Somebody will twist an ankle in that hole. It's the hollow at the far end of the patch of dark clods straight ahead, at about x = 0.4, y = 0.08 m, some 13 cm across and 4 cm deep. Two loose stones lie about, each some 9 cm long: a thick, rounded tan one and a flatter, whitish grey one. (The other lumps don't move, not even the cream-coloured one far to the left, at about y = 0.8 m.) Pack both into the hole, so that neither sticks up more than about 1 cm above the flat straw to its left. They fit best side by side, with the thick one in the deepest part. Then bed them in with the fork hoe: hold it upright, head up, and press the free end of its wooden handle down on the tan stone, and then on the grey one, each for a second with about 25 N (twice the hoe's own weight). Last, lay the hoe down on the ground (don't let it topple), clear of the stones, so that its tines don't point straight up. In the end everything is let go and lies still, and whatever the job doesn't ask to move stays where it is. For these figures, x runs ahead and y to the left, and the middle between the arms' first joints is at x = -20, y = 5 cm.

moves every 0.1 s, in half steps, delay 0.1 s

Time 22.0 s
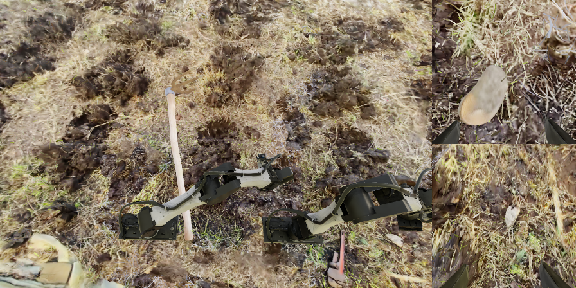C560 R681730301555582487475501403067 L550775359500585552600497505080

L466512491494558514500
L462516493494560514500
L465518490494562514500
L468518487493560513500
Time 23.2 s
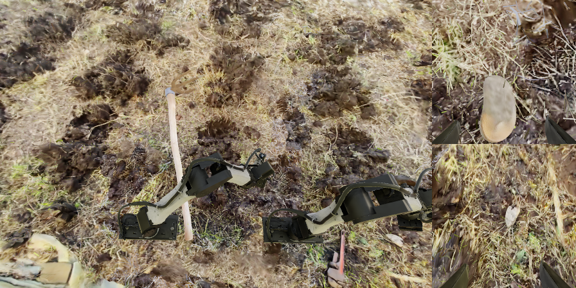C560 R681730301555582487475501403067 L544777362525585547589499454080

L494572497493506507500
L497558497493506504500
L497556497493506504500
L496560496493506504500
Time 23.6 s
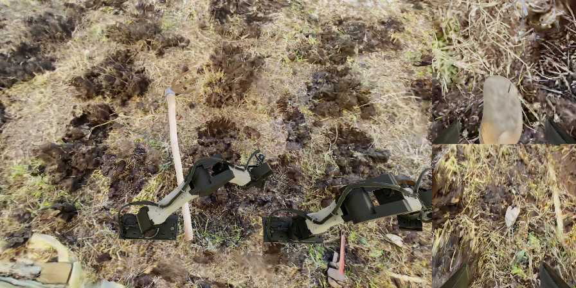C560 R681730301555582487475501403067 L544781363524585546589500454080

L494566494493506507500
L493566493493506507500
L490560490493506507500
L489556489493506507500
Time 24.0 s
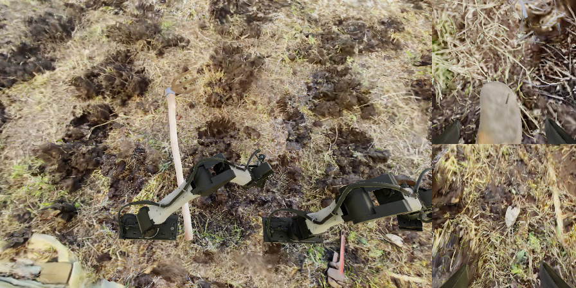C560 R681730301555582487475501403067 L545783365524585547589500454080

L489552489493506507500
L489552489493506507500
L489552489493506507500
L487552487493506507500
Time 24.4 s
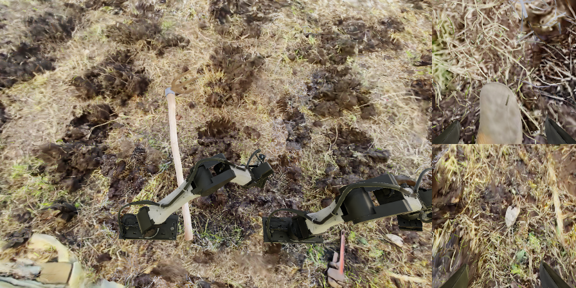C560 R681730301555582487475501403067 L545784365525585547588500453080

L487552487493506507500
L487552487491506506500
L487554487491506506500
L487554487493506507500
L486552486493506507500
L486552486493506507500
L486552486493504507500
L486554486493504507500
L486554486493504507500
L486554486493504507500
L486552486493504507500
L486552486493504507500
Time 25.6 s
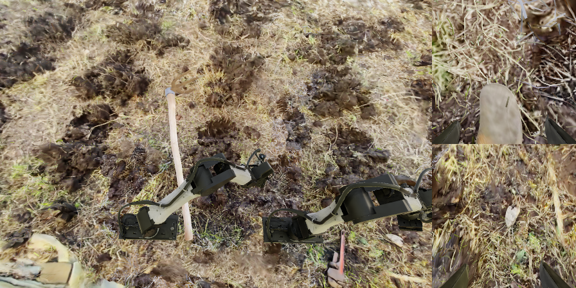C560 R681730301555582487475501403067 L545784365525585546588500453080

L487546487493504507500
L492536489493504504500
L493534490494504503500
L492534489496504504500
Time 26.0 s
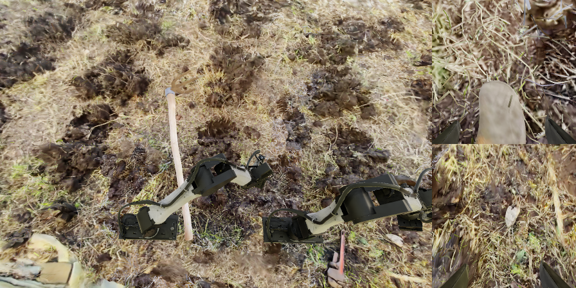C560 R681730301555582487475501403067 L544786365524586546588500453080

L490534490496504504500
L490534490494504506500
L490534490494504506500
L489540489494504506500
L486546486494504506500
L485550484494504506500
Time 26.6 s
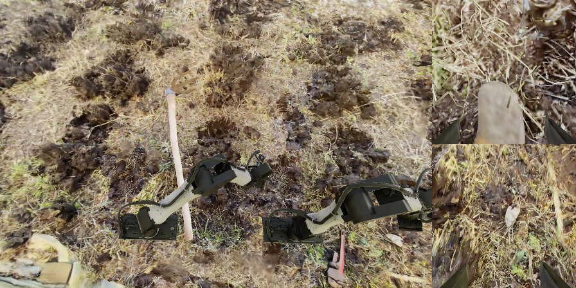C560 R681730301555582487475501403067 L544786365524586546588500453080

L485552484494504506500
L483550483494504506500
L483546483494504506500
L483544483494504506460
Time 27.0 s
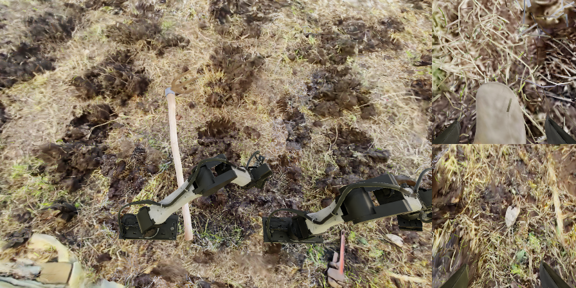C560 R681730301555582487475501403067 L545787365525585546588500453080

L480542483493504507460
L479544481494504508460
L482544479491506508460
L482544479491506508460
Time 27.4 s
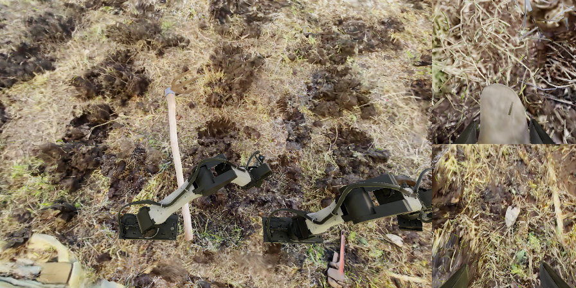C560 R681730301555582487475501403067 L545787365525585547588500453050

L482544479490506507460
L482544479490506507490
L482544479490506507490
L482544479491504508490
L482544479493504507490
L482544479493504507490
L482544479493504507490
L480544480493504507490
L480544480493504507490
L480544480493504507490
L480544480493504507490
L480544480493504507490
R504510499499502499500 L482532482493504507490
R509518497499506499500 L482520482493504507490
R513542493497512500500 L486492486493504507490
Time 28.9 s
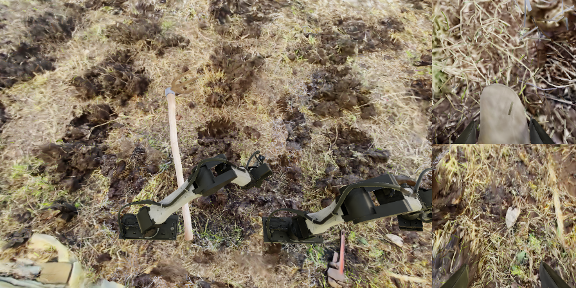C560 R681730301556582487475502403067 L545787365525585547588500453050

R516562490497518500500 L489462489493504507490
R516574487497522500500 L494432491493504504490
R514578486497524500500 L504404499
R506560489497520500500 L515400510501502493490
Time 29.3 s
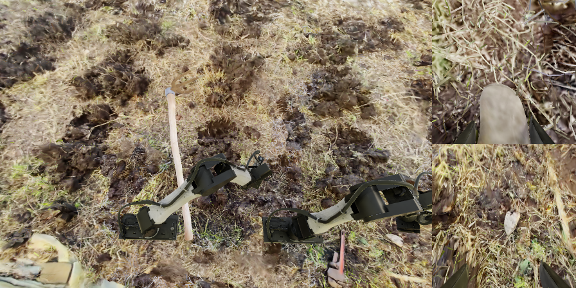C560 R687741299556581482467502406067 L540787362518590540587504451050

R509564489497520500500 L521380535507498487490
R514566489497522497500 L514372551510496487490
R516574487496524499500 L494390571510494487490
R517566489497524497500 L487404586513492485490
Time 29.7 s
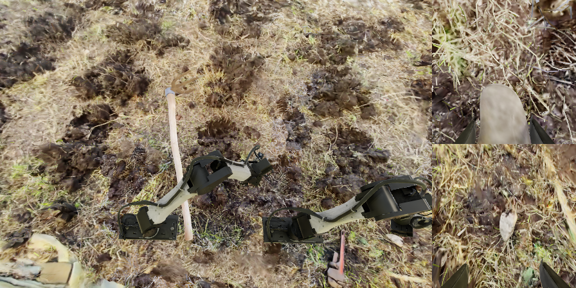C560 R688752297554581476459501409067 L539779364518590540588503452050

R527544493496520493500 L480420585513492487490
R530534496497520491500 L471432582513492490490
R528536497497518491500 L470440578513492490490
R527542499497518491500 L468440579511494489490
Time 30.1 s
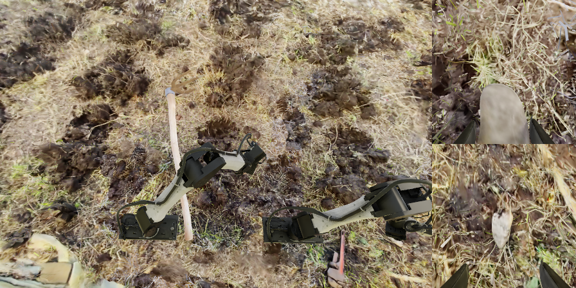C560 R692763294552580469449500414067 L532775378517589543591502459050

R518528502497514494500 L483438562511496489490
R517526503497512494500 L481438564513496490490
R523524503499514493500 L478438569513494490490
R525534503499514493500 L476438578513494490490
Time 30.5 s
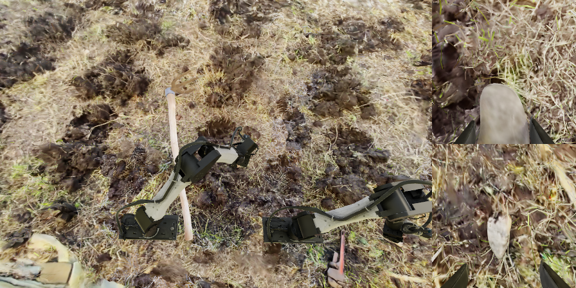C560 R693769293550579465443500418067 L526775386516588545593502462050

R517528506497510494500 L481440566513494490490
R513518507497508494500 L483438573516494490490
R513508507497506494500 L483440576516494490490
R517506509497506494500 L478442583516494490490
